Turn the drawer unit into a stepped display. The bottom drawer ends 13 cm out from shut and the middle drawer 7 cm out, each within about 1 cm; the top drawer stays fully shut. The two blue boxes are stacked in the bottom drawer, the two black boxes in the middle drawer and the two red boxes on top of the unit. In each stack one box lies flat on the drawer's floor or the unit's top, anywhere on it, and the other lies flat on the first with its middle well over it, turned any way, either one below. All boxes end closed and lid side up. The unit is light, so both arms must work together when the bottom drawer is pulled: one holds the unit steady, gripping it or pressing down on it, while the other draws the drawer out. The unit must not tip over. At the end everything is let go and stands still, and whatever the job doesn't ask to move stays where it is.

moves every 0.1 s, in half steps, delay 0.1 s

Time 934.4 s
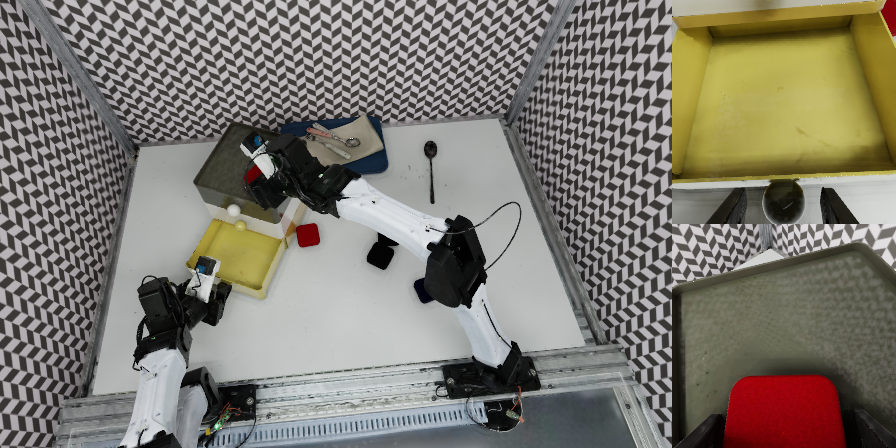C560 R455682383436557552562499578075 L430719338527561574592505462042

R571430451 L491462467485490488500
R575444457500496500500 L495458473485490488500
R578460463502496504500 L496452480487490489500
R580474464502494504500 L493444485487488489500
R553470475503492508500 L493458489489488489500
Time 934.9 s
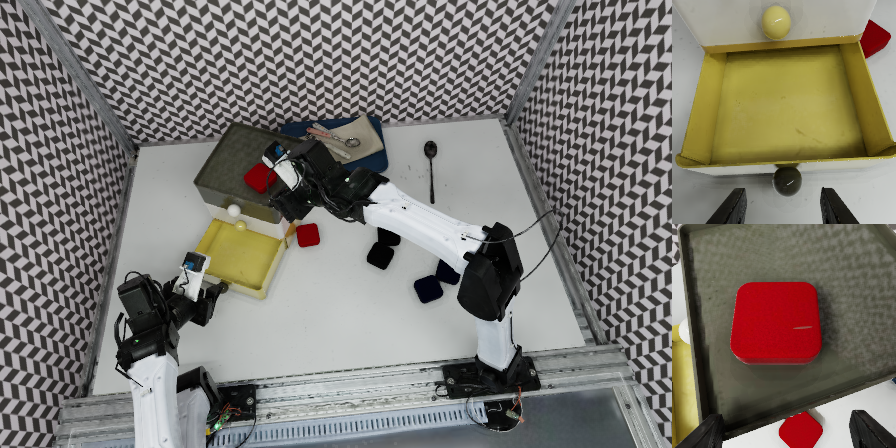C560 R471682373442566547561498579075 L429707334527562573592505462042

R542460480509490513500 L494460501489488491500
R542444486514490519500 L495460512487486491500
R554436485516490522500 L494448523487486491500
R532414497522492526500 L490458521489484493500
R526414501523490528500 L487466529486480495500
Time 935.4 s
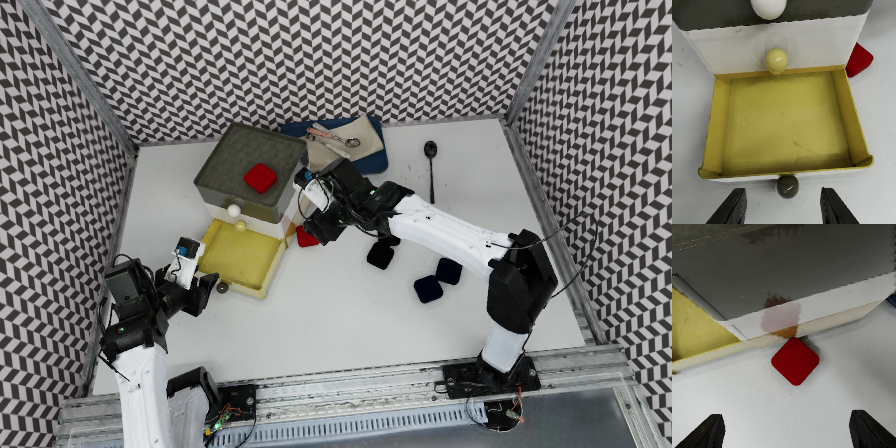C560 R487694365448577537558500581075 L430695336529563572591504459042

R530426499524490526500 L489470535484478494500
R545444490520488524500 L489460547486478495500
R530434501522490524500 L482468538488476495500
R526430505524490524500 L482468540490474497500
R528436503524488524500 L484468543488474497500
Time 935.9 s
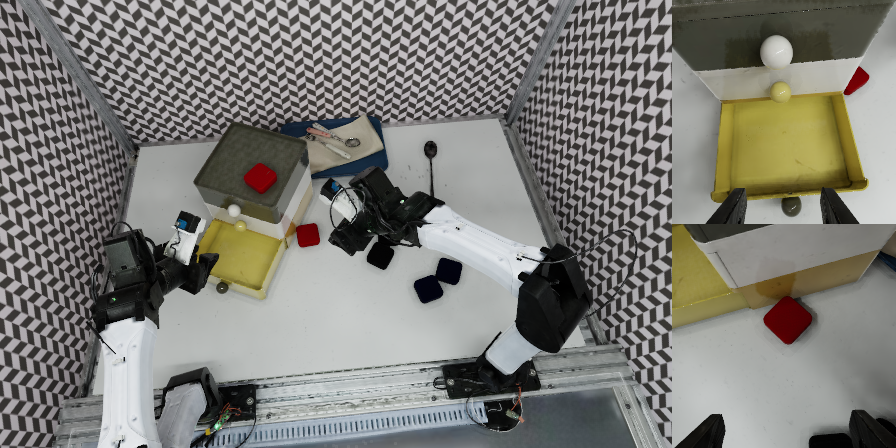C560 R500698360448578533556502583075 L431688343530567568591502458042

R543448496522488522500 L487456551488476497500
R530442503524490522500 L482464542490476497500
R528442505524488522500 L482468540488476497500
R532448505524486522500 L486466539486476497500
R546460501522486520500 L489458549484476498500
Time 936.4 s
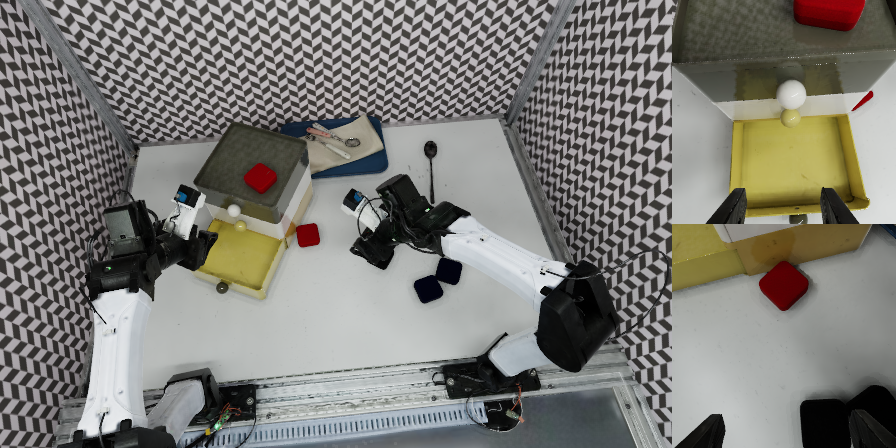C560 R512702356447579530553503585075 L432680352528570566591502459042

R529452507524488520500 L488468539488476499500
R528452505524486518500 L486476539484474498500
R534458505523484516500 L488480541480474500500
R550470501521484514500 L489474555478474502500
R536464506523486514500 L488482543482474500500
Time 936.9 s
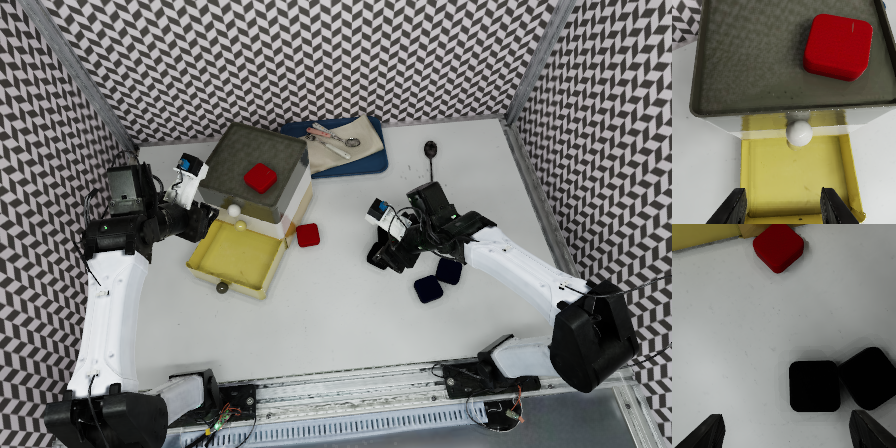C560 R525706353446580527550505586075 L433671361526574562592501460042

R534468501523484514500 L486492541482474500500
R538472504523482514500 L486496545482474500500
R552480503523482512500 L488490563484476500500
R537474508523486512500 L487498551486476499500
R534474505525482511500 L487500549488476499500
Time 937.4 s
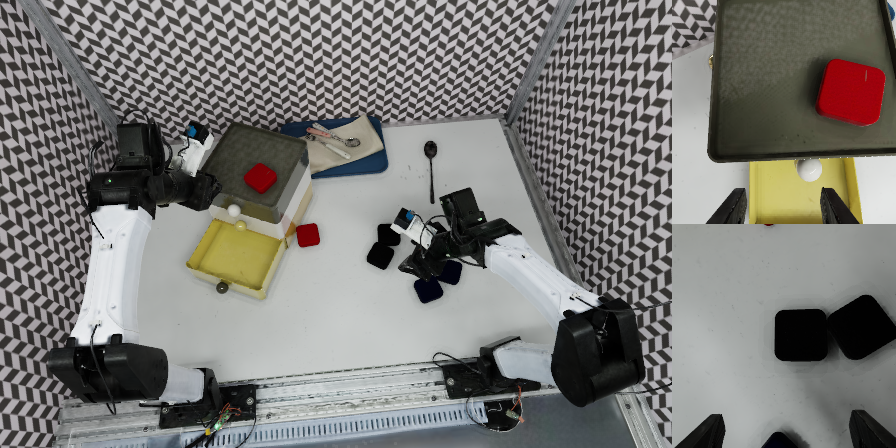C560 R539712350446581523548507588075 L435666372524578558592501461042

R541478508525482511500 L489498551488476499500
R556486507523482508500 L491490567490476501500
R541482510523484508500 L489498555490476501500
R539486510523480506500 L489510551486476501500
R545492510524480504500 L487514553486476501500
